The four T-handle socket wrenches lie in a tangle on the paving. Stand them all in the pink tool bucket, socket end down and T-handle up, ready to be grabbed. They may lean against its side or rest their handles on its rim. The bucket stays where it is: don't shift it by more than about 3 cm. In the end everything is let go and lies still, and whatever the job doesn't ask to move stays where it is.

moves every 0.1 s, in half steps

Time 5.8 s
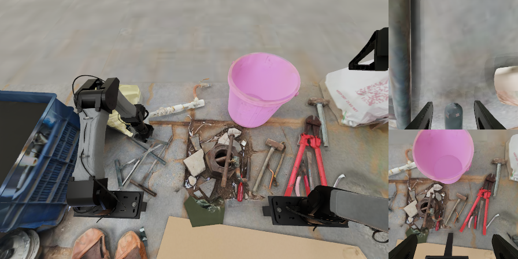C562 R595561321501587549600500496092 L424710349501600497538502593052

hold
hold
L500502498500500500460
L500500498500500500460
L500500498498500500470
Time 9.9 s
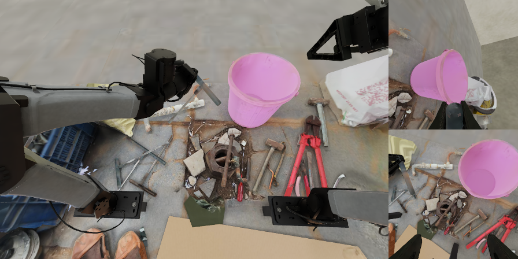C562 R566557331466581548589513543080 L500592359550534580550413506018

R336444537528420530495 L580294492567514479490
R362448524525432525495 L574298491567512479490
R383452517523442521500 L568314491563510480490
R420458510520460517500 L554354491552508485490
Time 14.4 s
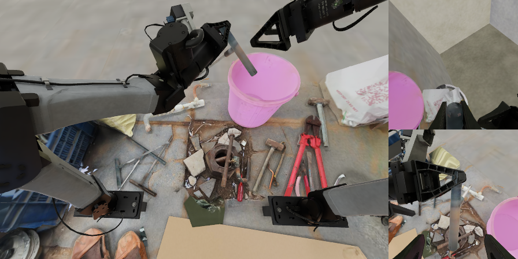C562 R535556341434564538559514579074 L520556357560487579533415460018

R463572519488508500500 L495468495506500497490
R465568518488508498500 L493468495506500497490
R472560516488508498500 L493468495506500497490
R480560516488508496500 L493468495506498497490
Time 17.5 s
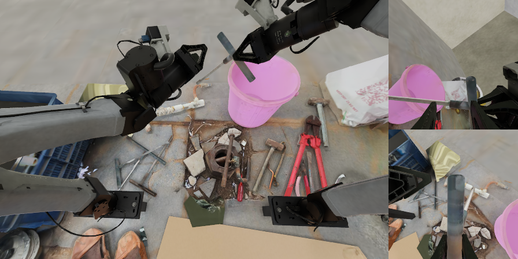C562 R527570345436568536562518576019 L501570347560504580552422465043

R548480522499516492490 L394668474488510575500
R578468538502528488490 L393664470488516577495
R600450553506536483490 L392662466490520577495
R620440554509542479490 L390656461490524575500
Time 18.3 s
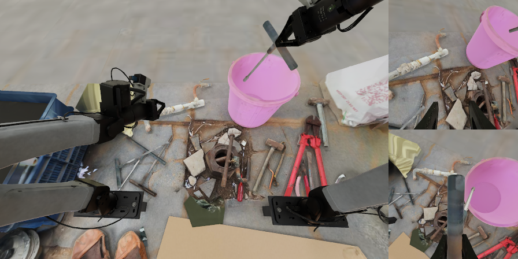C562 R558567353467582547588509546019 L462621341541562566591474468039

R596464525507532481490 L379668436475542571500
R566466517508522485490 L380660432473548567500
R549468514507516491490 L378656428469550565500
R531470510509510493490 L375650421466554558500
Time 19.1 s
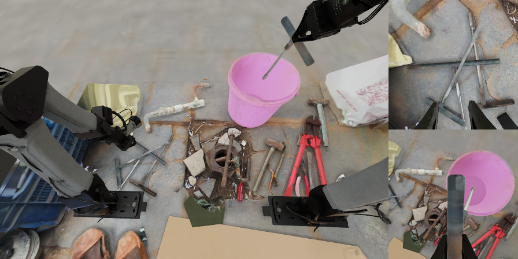C562 R568566355479585549593502536019 L418668325512596524576507435039

R515472506508504497490 L379616422459564537500
R515472506508504499490 L403596427464558530500
R515472508510504499490 L420578429467550522500
R515472508510504499490 L449550441474538513500
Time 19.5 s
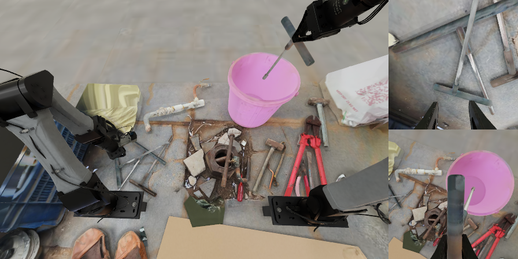C562 R568566355479585549593502536019 L402683317500600506557505418039

R513472506510504499490 L470532454481526508500
R513472506508504499490 L491518462486516502500
R515472506508504499490 L501512464488510498500
R513472508510502499490 L506508467490504497500
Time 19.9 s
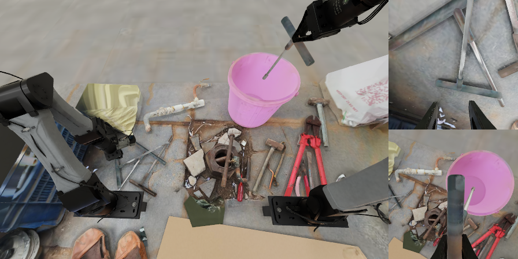C562 R568566355479585549593502536019 L398686316497600503549505413039

R513472508510502497490 L508508467490502497500
R513472506510502497490 L508508467490500497500
R515472506510502497490 L511508465490500497500
R513472506510502499490 L511508465491500495500
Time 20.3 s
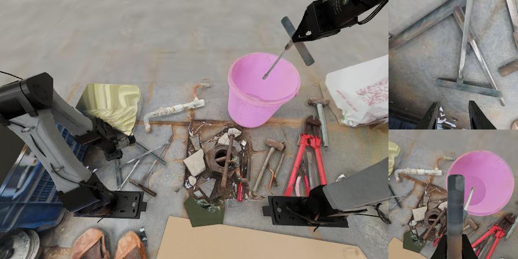C562 R568566355479585549593502536019 L398686316496600503549505413039

R513472506510502499490 L511508465491500495500
R513472506508502497490 L513508465491500495500
R513472506508502497490 L513508465491498495500
R513472508510502497490 L511508465491498495500
R513472508510502497490 L511508465491498495500
R513472506510502497490 L513508465491498495500
R513472506510502499490 L513508465491498495500
R513472506510502499490 L513508465491498495500
R513472506510502497490 L513508465491498495500
R513472506508502497490 L511508465491498495500
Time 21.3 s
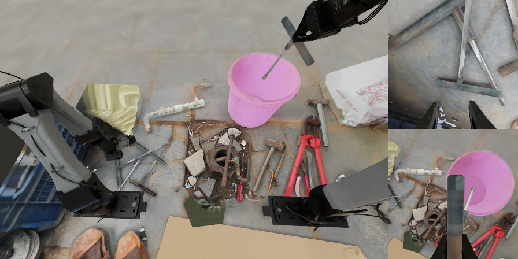C562 R568566355479585549593502536019 L398686316497600503548504413039

R513472506508502499490 L510506467491498495500
R515472508510502497490 L509504477494500497500
R513472508510502497490 L509502481494500497500
R513472506510502499490 L509502479494500497500
R513472506510502499490 L509502481
R515472506508502497490 L509502481
R513472506508502497490 L509502481
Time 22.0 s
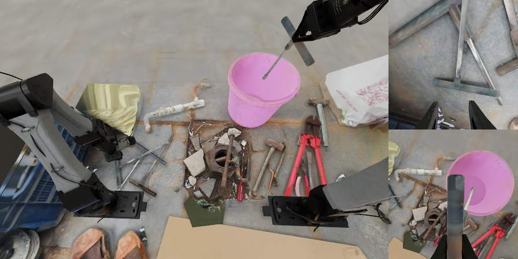C562 R568566355479585549593502536019 L398686315497600502549503413039

R515472508510502497490 L509502481
R513472508510502499490 L506502485
R513472508510502497490 L503502492
R513472508510502497490 L501502496
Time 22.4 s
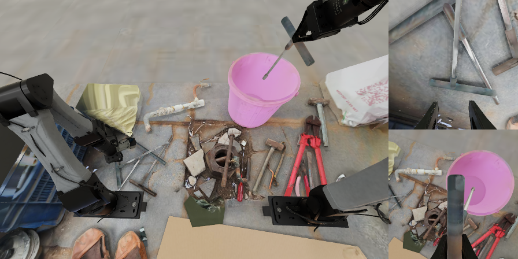C562 R568566355479585549593502536019 L399686313498600500549501413039

R513472508510502497490 L501502496
R515478510508500497490 L501508496
R514486514507498495490 L500512498500502498500
R513512526503490490490 L500534500501504496500
R511538536498480486490 L499550504503508494500
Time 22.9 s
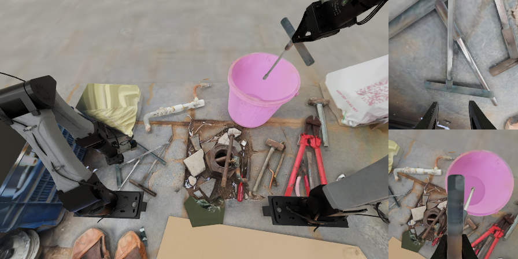C562 R568567356479585548593502537019 L399689311499600498548499413039

R514576550491468479490 L499564510505510493500
R517606559485458474490 L500568514507510493500
R518626565486446472490 L502562516509508493500
R518634565487440472490 L504556515507506493500
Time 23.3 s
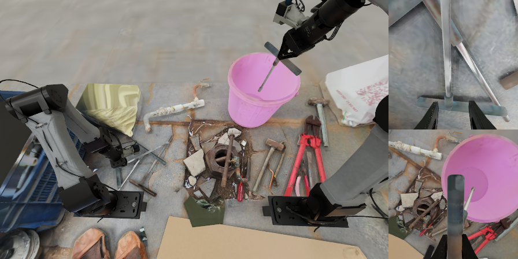C562 R569589364481593532583498556019 L399701310501600498545498411039

R518634561489436474490 L504546515507504495500
R519634557491434475490 L502542518506502497500
R516628548493434479490 L502536516506502497500
R515624538492436481490 L502530516506502497500
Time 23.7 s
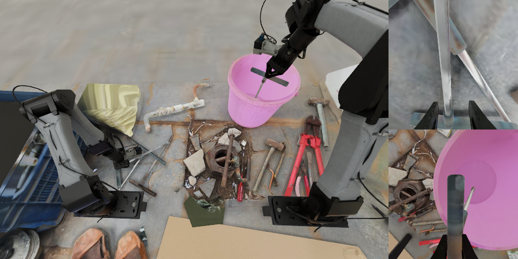C562 R570613371483597517564498577019 L399708311501600498544498410039

R511600524494446485490 L504524515506502497500
R510578517497454490490 L504520515506500497500
R506542513501466494490 L502514516506500497500
R503520510503474496490 L502508516504500497500
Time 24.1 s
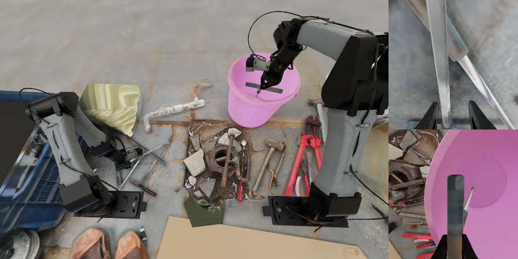C562 R571630372485599506543501590019 L399712310501600499544498410039

R503504510504484497490 L502504516506500497500
R502496512504490499490 L502502514506500497500
R504496513504494499490 L505502511
R503496510 L505502511
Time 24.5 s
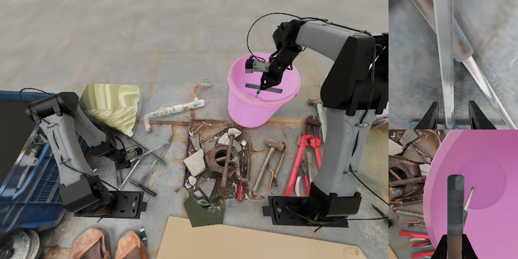C562 R571631372485599506540500592019 L399712311501600499544499410039

R503494510 L504502513
R503496510 L505502511
R503496510 L503502508
R503494510 L503502508
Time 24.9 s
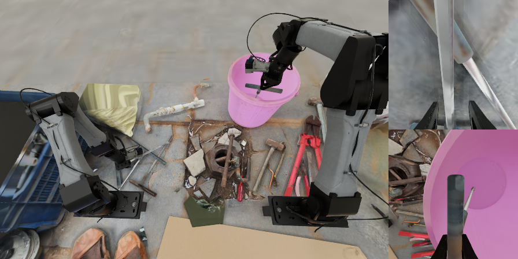C562 R571631372485599506539500592019 L400712311502600500544499410039

R503494510 L503502508
R503494510 L501502508
R503496510 L501500508
R505494511 L501500510
R505494511 L501500510
R503496510 L501500510
R503496510 L501500510
R503494510 L501500510
R503496510 L501500508
R503496510 L499500506
R503496510
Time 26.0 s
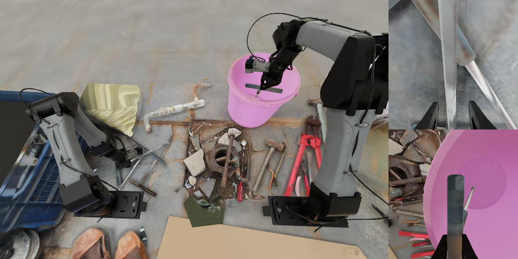C562 R571631372485599506539500592019 L400712312503600501544500410039

R503494510
R503494510
R503496510
R503496510
R503494510
R503494510
R503498508 L500500500500500500461
R501502506 L500500502500500500461
R498514502506498499490 L500500500498500500488
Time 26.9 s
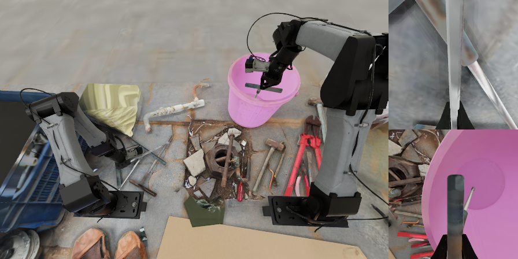C562 R571632373485599508539498592019 L400712313503600502544500410009

R497526492506498497490 L502500498498500500492
R497532477 L500500500500500500492
R495518475504498497490 L500500500500500500492
R493504489508498497490 L502498498
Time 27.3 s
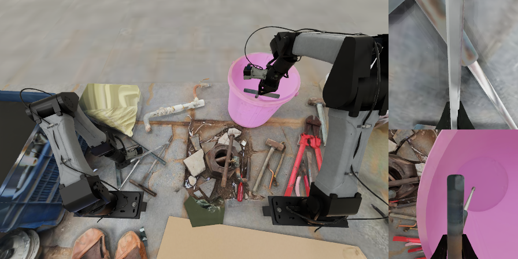C562 R570638371486599509539497592019 L400712313503600502544500410009

R495508491 L502496498
R496508497 L500486500
R498508498 L500474500
R497506494 L497450506
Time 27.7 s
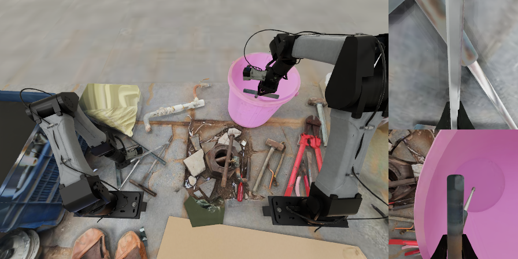C562 R570639371487598512539494592019 L400711312503600501544500410009

R497504492 L497426510
R497504492 L499400522502496500492
R497504492 L502386534504492501492
R497504492498498500514 L527382544501482494492
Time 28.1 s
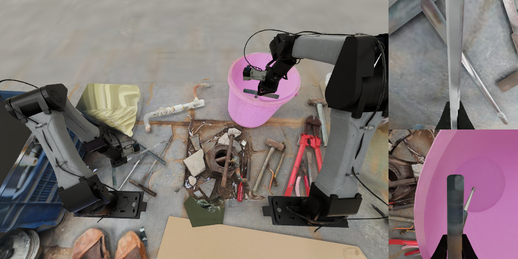C562 R570639371487598512539494592019 L401698311506600497545495411009

R497504492498498500514 L552382547498470488492
R497504492498498500512 L588384554492456481492
R499498496 L608384556489444478492
R498494498 L621384564485434476492
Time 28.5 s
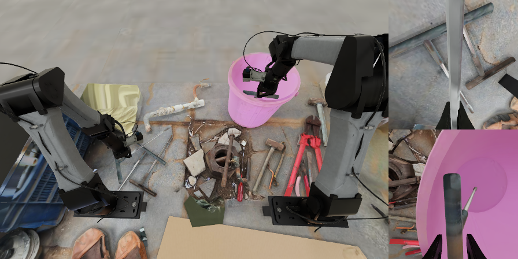C562 R570640370487598511539495592031 L416681314518597486557479421009

R500490498 L623382577485426476492
R501476496 L629378579483424476492
R503464496 L633374576479424473492
R499438494504504501500 L638372572478426471492
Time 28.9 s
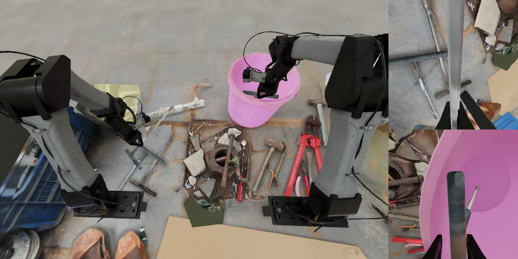C562 R570640369487599509539496592031 L435665322533592481575462447009

R492410499512508504500 L638368572476426471492
R472380494521522507507 L640362571474428468492
R455370486527532512507 L640356571472430466492
R433368469532546520511 L640350569470434466492
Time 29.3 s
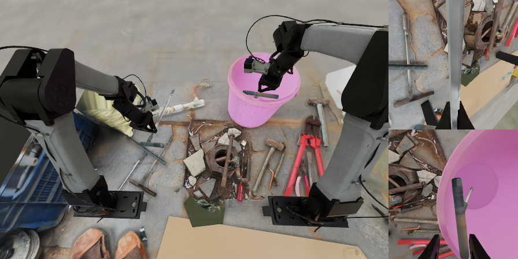C562 R565624367485597521547488588039 L455648331550584480582446479009

R422372464535558527508 L639344566468436464492
R417372453534568537512 L639338564467440461492
R418374451535572543508 L635332562463442461492
R424380448533572553511 L633324560461446459492
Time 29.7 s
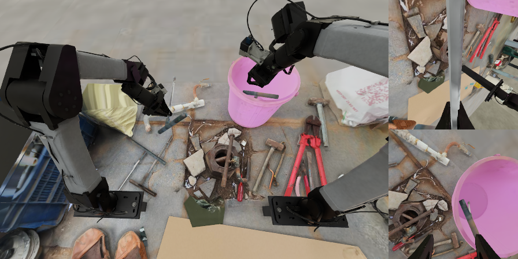C562 R549602360478585548570480568054 L474631342567573484574434511009

R432384447531572558508 L630320557459448458492
R442390446526568566511 L626314553455452458492
R446392449523562572508 L623308550453456458492
R452394451520554579508 L615310547453462460492
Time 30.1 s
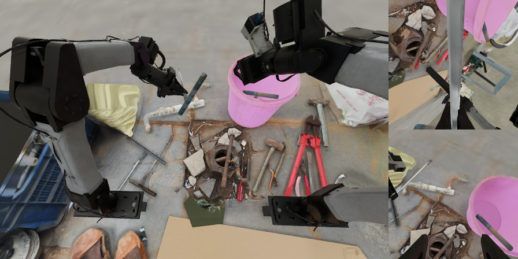C562 R535583351467563570589497545068 L492610353581558490557428540009

R456394454519548583505 L606316538451468461492
R462400455515540583500 L588344524454476466492
R466406455514532580500 L573372514457482472492
R477424463509526568500 L552412501462490481492
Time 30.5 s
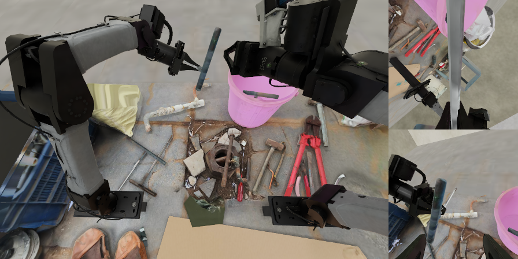C562 R525565343456536582589531534071 L504590360589544494539429558009

R484440470505520557500 L539438497472494486492
R496462483501516540500 L525458493481498489492
R503478492498512528500 L519466492489502491492
R508488499498510516500 L517466492497504492492
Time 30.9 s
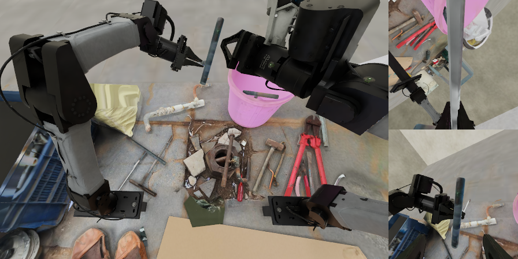C562 R523558339453525585582547531071 L506588361590542493536435567009

R508494501499508508500 L517464490499504490492
R508494503499508506500 L515464490501504492492
R508494503499506504500 L516464488501506492492
R508494503500506502500 L514466486501506492492
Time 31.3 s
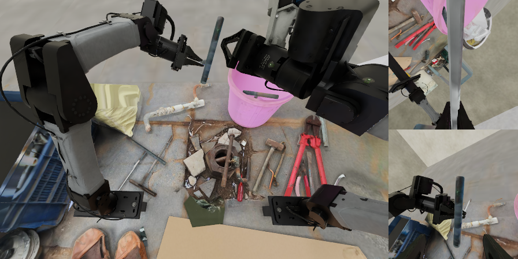C562 R523558339454525585582549530071 L506588361591542493535435567009

R508492503 L516466488501506492492
R508492503 L516466488501506492492
R508492503 L516466488501506492492
R508492501 L516466488501506492492
R508492501 L516464488501506492492
R506492501 L516464488501506492492
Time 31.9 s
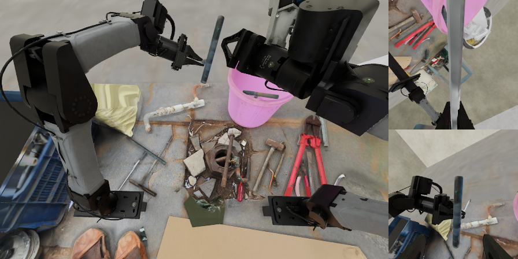C562 R523558339455525586582549529071 L506587361591541493535434567009

R506492501 L514470488501504492492
R504492501 L509476489501504494492
R504492501 L509478489501504494492
R504492501 L508478489
